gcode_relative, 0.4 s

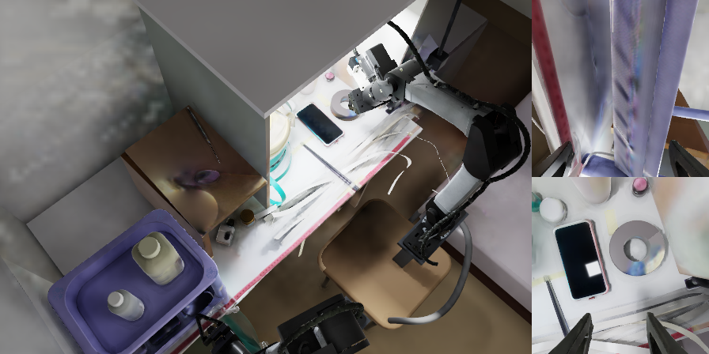R 372 -280 146, 40 -13 -91, -30 -95 0, 49. L 223 411 63, 96 5 -28, 27 1 96, 85. Camera 31 398 1131, 32 -30 -90, -68 -73 0

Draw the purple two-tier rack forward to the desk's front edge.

T1 G91 G1 X0.0 Y0.0 Z0.0 A0.0 B0.0 C0.0 S49.6
T2 G91 G1 X-22.9 Y16.6 Z19.0 A3.5 B-1.1 C3.0 S86.5
